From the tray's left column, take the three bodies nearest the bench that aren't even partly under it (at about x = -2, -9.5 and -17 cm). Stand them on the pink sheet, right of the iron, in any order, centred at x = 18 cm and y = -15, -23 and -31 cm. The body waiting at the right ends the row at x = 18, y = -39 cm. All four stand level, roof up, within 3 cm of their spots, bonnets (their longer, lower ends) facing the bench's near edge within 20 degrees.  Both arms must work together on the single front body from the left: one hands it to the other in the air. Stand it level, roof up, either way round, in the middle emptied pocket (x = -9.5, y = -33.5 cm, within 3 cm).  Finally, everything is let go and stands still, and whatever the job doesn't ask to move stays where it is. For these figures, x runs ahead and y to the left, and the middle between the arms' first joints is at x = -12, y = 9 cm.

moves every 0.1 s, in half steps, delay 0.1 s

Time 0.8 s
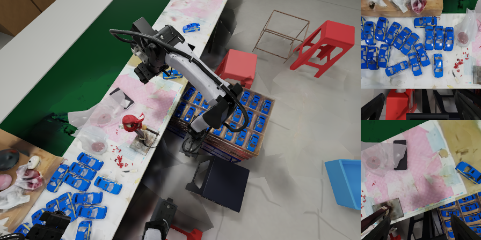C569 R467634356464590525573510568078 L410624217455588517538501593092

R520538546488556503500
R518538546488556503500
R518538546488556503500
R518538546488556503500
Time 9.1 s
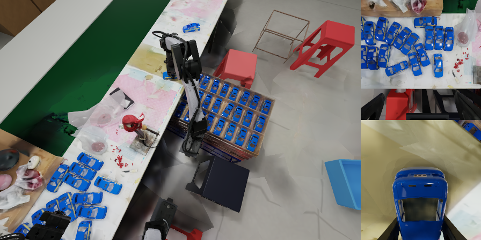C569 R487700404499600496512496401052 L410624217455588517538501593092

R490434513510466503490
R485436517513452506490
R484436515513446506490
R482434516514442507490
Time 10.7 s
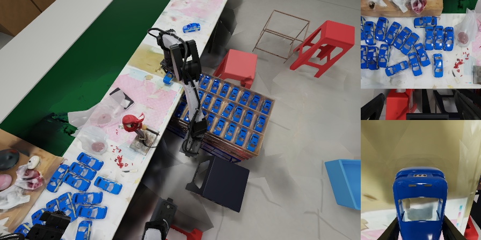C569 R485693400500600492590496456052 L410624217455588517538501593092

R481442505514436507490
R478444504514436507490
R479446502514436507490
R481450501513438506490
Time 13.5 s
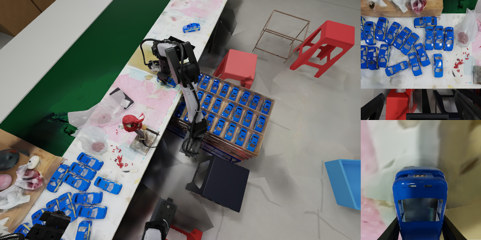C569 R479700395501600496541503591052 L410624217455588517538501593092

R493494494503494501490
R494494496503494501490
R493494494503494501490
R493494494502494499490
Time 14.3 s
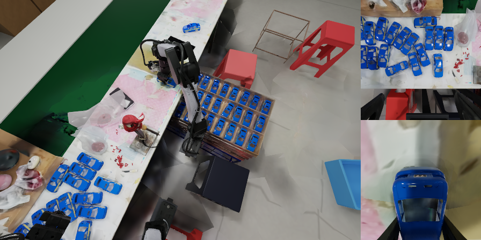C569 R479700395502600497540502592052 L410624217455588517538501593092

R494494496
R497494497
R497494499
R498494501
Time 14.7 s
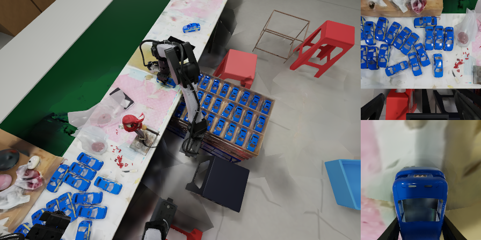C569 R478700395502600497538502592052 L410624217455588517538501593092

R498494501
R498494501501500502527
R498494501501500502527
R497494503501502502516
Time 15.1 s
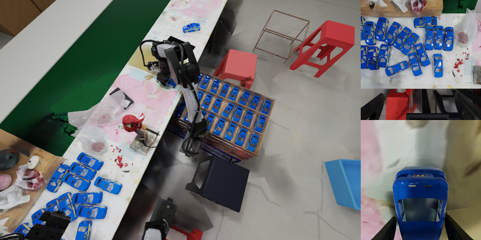C569 R478700394502600496538503593078 L410624217455588517538501593092

R497494503
R498494505
R498494505
R498466505
R500438504
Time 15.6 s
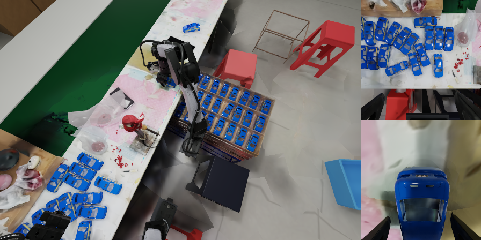C569 R478700394502600495538504593078 L410624217455588517538501593092

R499396509505504502500
R497366519510506504500
R519392505512516504500
R543434489512528504500
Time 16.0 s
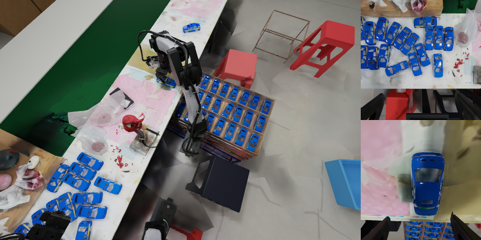C569 R479682392501600496539503592078 L410624217455588517538501593092

R558472473504534500500
R573502461497540497500
R575518455495542498500
R570520459497542497500
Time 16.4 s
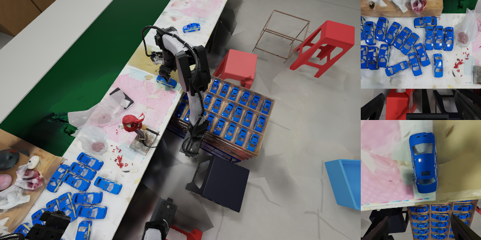C569 R489678385500600497553502585078 L410624217455588517538501593092

R571516461499542498500
R571516461499544498500
R571518461499542498500
R570518459499542498500
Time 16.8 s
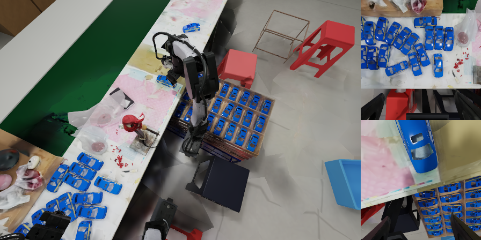C569 R500679378500600497569502572078 L410624217455588517538501593092

R571520457497542499500
R567518458497540499500
R568518460497540499500
R569520458499540498500
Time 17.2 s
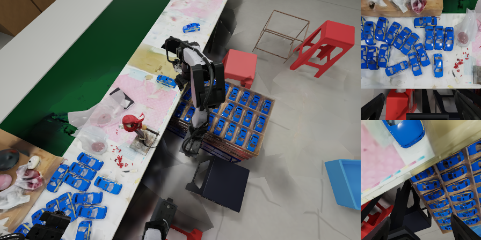C569 R511681370500600497582502557078 L410624217455588517538501593092

R567520458499538498500
R567524458497540499500
R569528458497540499500
R564530460496538500500
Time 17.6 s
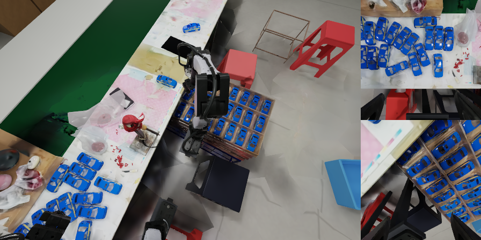C569 R523684363499600498592501539078 L410624217455588517538501593092

R560538461497536499486
R561548463497538499486
R557550460496536500493
R552558462494536500500
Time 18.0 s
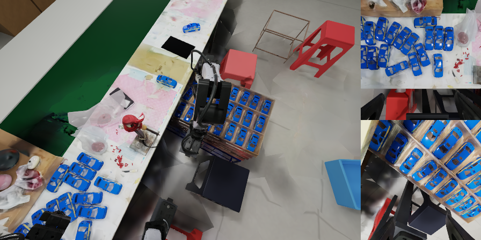C569 R533690356499600499598501520064 L410624217455588517538501593092

R547566466496534500500
R545574463494536500500
R531556469492526501500
R522564470489524504500
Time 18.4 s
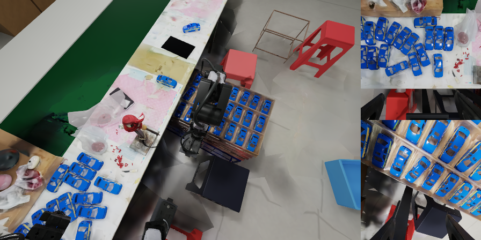C569 R540698352499600501600500504064 L410624217455588517538501593092

R523574476493524503500
R524592469489528504500
R515572466487524505500
R513572469487524505500
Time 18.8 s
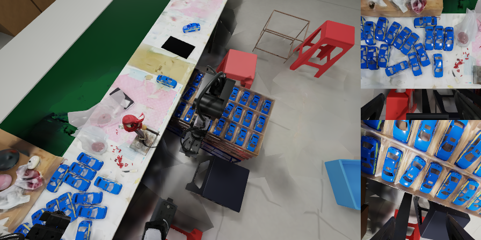C569 R544709351499600502600501493064 L410624217455588517538501593092

R518578474491526504500
R519592467489528504500
R509572462487524505500
R508572465489524504500
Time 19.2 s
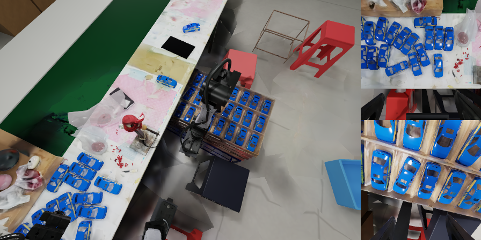C569 R547721350499600502598501482064 L410624217455588517538501593092

R512574471493524503500
R512578465490524506500
R505570459488522507500
R500550468490518506500
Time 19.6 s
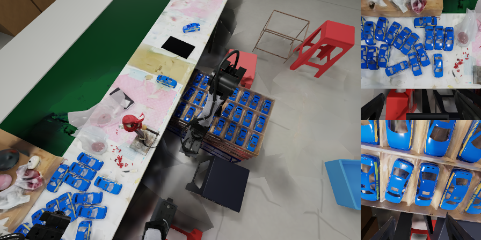C569 R551731349500600502596501472064 L410624217455588517538501593092

R497542471490516506500
R500540474491514504500
R501538476493514503500
R502534478493512503500
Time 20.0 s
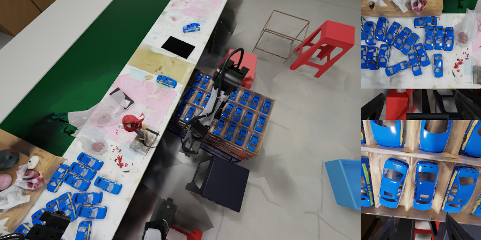C569 R551736347499600501594501467064 L410624217455588517538501593092

R502532478493512503500
R501532480493512503500
R502530482493512503500
R504530483494512502500
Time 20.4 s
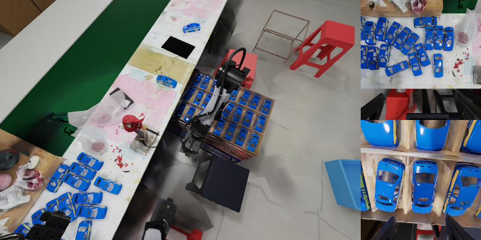C569 R551739346498600500593502464064 L410624217455588517538501593092

R506524487494510502500
R504518488494508502500
R503514490496506501500
R503514492496506501500
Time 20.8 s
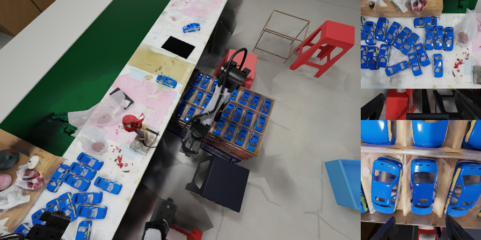C569 R552740345498600500593502463064 L410624217455588517538501593092

R503514490496506501500
R503514490494506502500
R502510495
R504506499
R504504499
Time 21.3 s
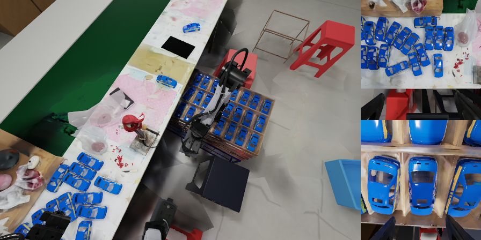C569 R552741345497600499592502461064 L410624217455588517538501593092

R501502497
hold
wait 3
R502518499
R502534499
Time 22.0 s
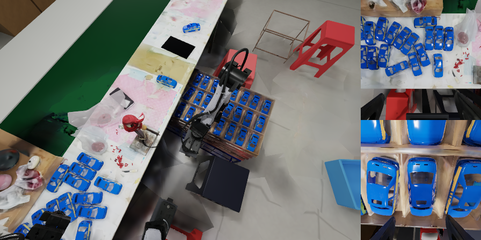C569 R552742345497600499592502460064 L410624217455588517538501593092

R501530497
R501526497
R505524502501502497500
R504526500
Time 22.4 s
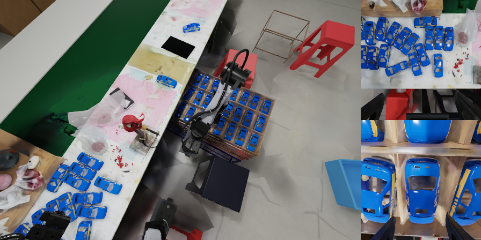C569 R552748345497600499592502460064 L410624217455588517538501593092

R501522497
R501516497
R504516499
R504516500
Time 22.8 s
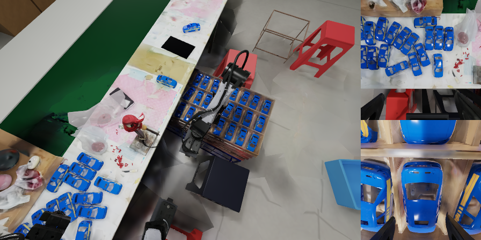C569 R552751345497600499591502459064 L410624217455588517538501593092

R502518499
R501516497
R501508497
R501504497
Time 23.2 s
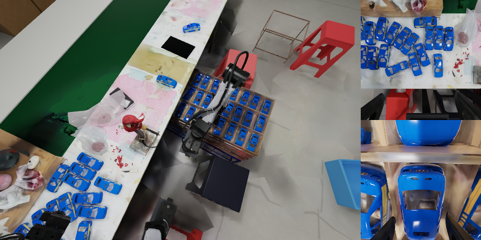C569 R552754344497600498591502459064 L410624217455588517538501593092

hold
hold
R504500499500500500480
R504500499500500500480
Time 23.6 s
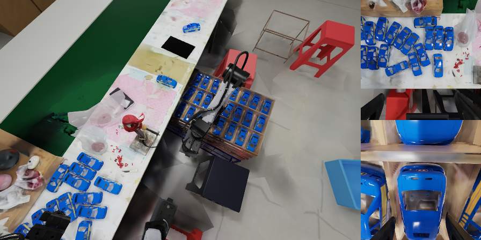C569 R552754345497600499591502459054 L410624217455588517538501593092

R502500499500500500490
R499500498500500500494
R499500498500500500494
R499500498500498500494
R499472498500500500482
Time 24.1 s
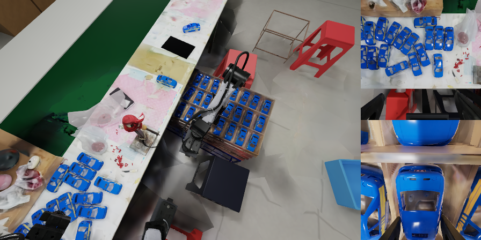C569 R552754345497600499591502459050 L410624217455588517538501593092

R499442498
R501400504
R506376510505498496490
R501364519509488494490
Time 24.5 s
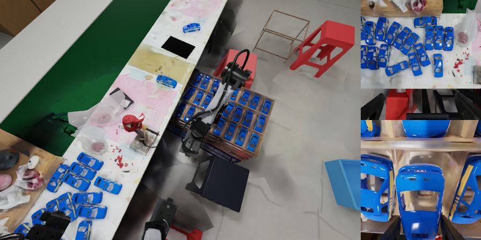C569 R552741344495600496591503459050 L410624217455588517538501593092

R490364519507478495490
R476366520507464495490
R469370525507452495490
R471370535510446494490
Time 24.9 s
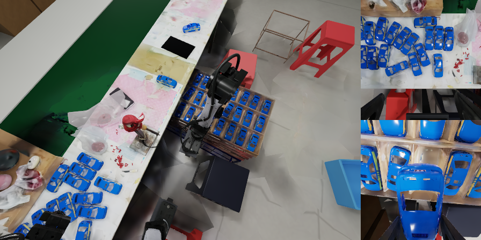C569 R547719343495600494596503471050 L410624217455588517538501593092

R477366546513442495490
R473368545513442495490
R465372542513442495490
R449386533513442495490
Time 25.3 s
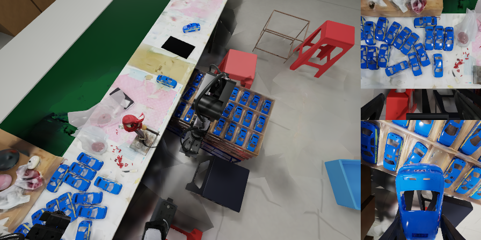C569 R541698347496600493600504499050 L410624217455588517538501593092

R438396529512442497490
R430418519510448498490
R426434514510454498490
R432448508510462498490
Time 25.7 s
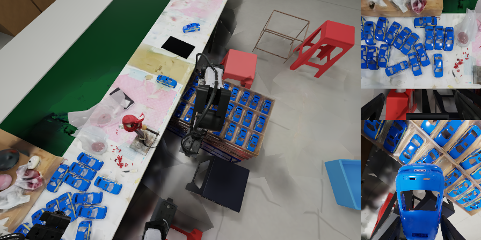C569 R529685350498600494595503530050 L410624217455588517538501593092

R431460504509468501490
R423466502509472501490
R415472497507472502490
R439474498507484502490
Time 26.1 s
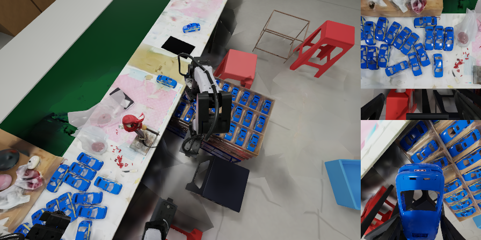C569 R517682349500600495586503550050 L410624217455588517538501593092

R440478496507488502490
R429482496508484503490
R415484493508478503490
R436484495505486502490
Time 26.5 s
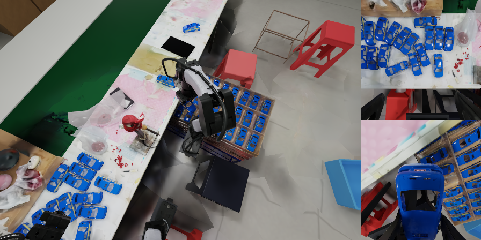C569 R506681347501600495579502561050 L410624217455588517538501593092

R434488496503488503490
R425488495503484503490
R411490492504480505490
R430488497506486504490
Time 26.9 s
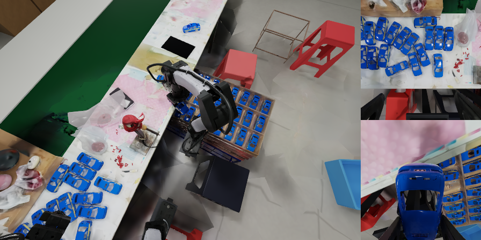C569 R495682345502600495571502571050 L410624217455588517538501593092

R429488496504486505490
R421488495504482505490
R407488494504478505490
R428488496504484505490
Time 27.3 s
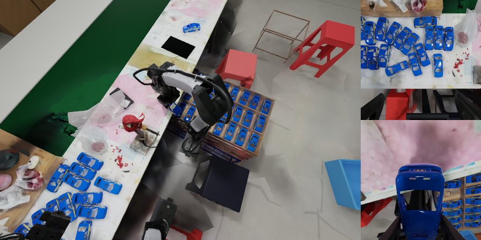C569 R483682343503600495561502579050 L410624217455588517538501593092

R427488495504484505490
R420488493504480505490
R406490490503476507490
R429490494502482506490
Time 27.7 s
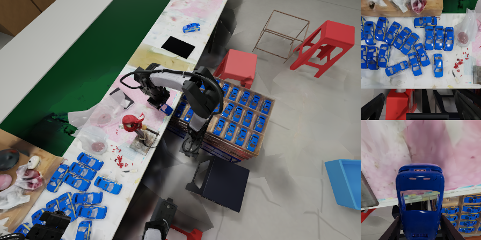C569 R471683342504600496551502586050 L410624217455588517538501593092

R431498493502482506490
R424506492502480506490
R420512489502478506490
R444522490502484506490
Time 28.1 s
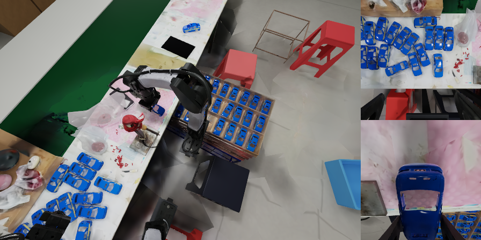C569 R460685341504600496543502590050 L410624217455588517538501593092

R467526494502490506490
R483528496501492504490
R496532491499494498490
R506530487498494494490
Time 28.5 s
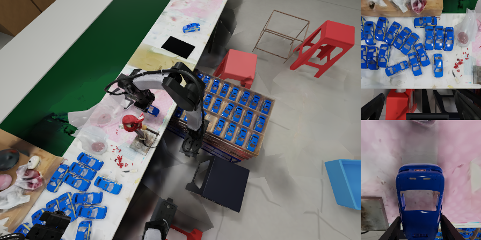C569 R455690342500600498541501591050 L410624217455588517538501593092

R507526486497494497490
R507522486499494498490
R507522486499494496490
R507522486499494496490
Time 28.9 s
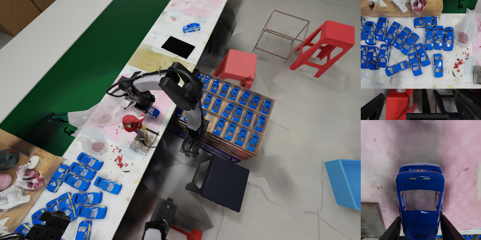C569 R455693341500600498540502591050 L410624217455588517538501593092

R508524488499494496490
R508520488499494496490
R508514488499494496490
R508510488499494496490
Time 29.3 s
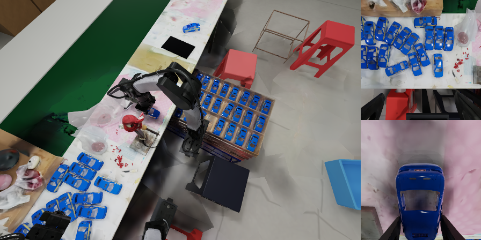C569 R455696341501600498540502592050 L410624217455588517538501593092

R508506488
R508506488
R508506488
R508506488
R505504491
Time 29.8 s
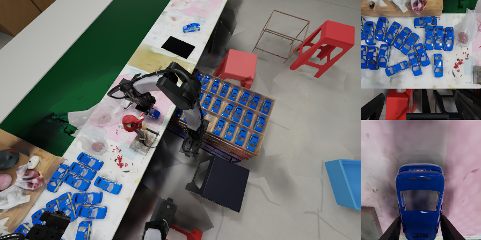C569 R455696341502600498539502592050 L410624217455588517538501593092

R502502495
hold
hold
hold
